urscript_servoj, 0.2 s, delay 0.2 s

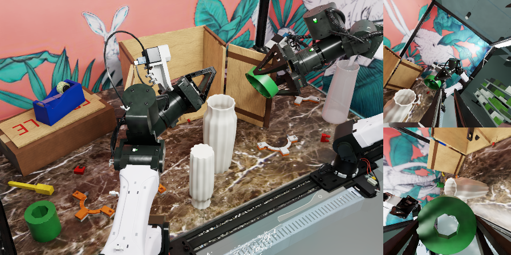R joints 40 42 55 -44 -23 61, 148 -98 284, 37 79 -48, 5 -54 -84, 88. L joints -33 25 30 17 40 -51, 116 94 379, 23 -93 27, -81 -3 58, 23. Camera -474 480 797, 67 -40 -62, -51 -86 0
servoj([0.6982, 0.7352, 0.9522, -0.7707, -0.3951, 1.0613]) # right
rq_move(26) # right
servoj([-0.5792, 0.4447, 0.5173, 0.2979, 0.7037, -0.8962]) # left
rq_move(194) # left

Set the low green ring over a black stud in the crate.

servoj([0.6335, 0.7505, 1.0091, -0.5098, -0.5090, 1.3127]) # right
rq_move(56) # right
rq_move(193) # left
